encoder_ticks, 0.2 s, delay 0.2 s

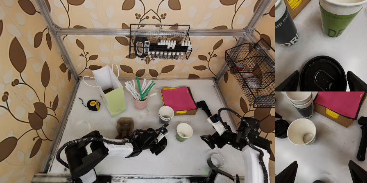R joints -27 52 46 -61 -37 -54, 214 -299 169, 55 39 -74, 57 -82 0, 94. L joints -60 97 40 14 0 0, 212 -59 55, 37 -65 -66, -87 -50 1, 84. Camera -90 65 887, 62 1 -78, 1 -100 0
1741,2635,2567,1358,1628,1438,94,1364,3147,2507,2209,2046,2052,84

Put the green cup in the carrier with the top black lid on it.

1653,2620,2534,1349,1576,1380,94,1365,3145,2497,2219,2048,2050,84
